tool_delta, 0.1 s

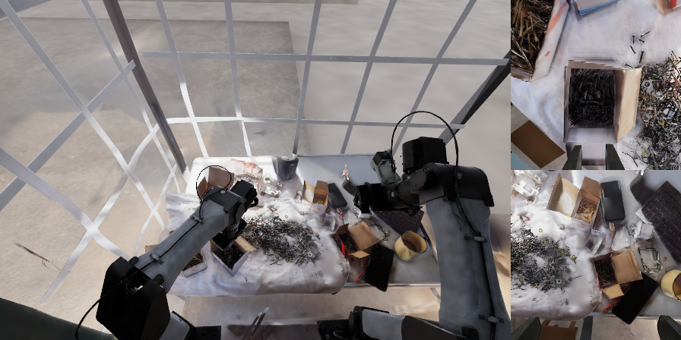R 322 503 328, -3 90 44, 100 0 7, 92. L -89 665 293, -14 98 11, 63 0 78, 20. Camera 813, 0 75 66, 100 0 0

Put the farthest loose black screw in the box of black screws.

done
